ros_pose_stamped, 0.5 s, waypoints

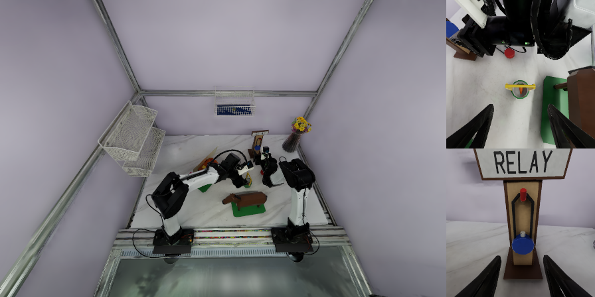R 496 -206 97, 99 14 -10, 14 -99 -1, 62. L 287 -71 128, 21 -66 -72, -95 -30 0, 83. Camera -125 63 892, 63 -2 -77, -1 -100 1
right_pose: {position: {x: 0.4961, y: -0.2057, z: 0.0967}, orientation: {x: -0.739, y: -0.049, z: -0.671, w: 0.048}}
right_gripper: {position: 0.0625}
left_pose: {position: {x: 0.2869, y: -0.0710, z: 0.1281}, orientation: {x: 0.749, y: -0.546, z: 0.303, w: 0.222}}
left_gripper: {position: 0.0829}

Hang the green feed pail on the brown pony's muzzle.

right_pose: {position: {x: 0.4961, y: -0.2056, z: 0.0967}, orientation: {x: -0.739, y: -0.050, z: -0.670, w: 0.048}}
right_gripper: {position: 0.0630}
left_pose: {position: {x: 0.2885, y: -0.0761, z: 0.1228}, orientation: {x: 0.740, y: -0.551, z: 0.310, w: 0.229}}
left_gripper: {position: 0.0834}
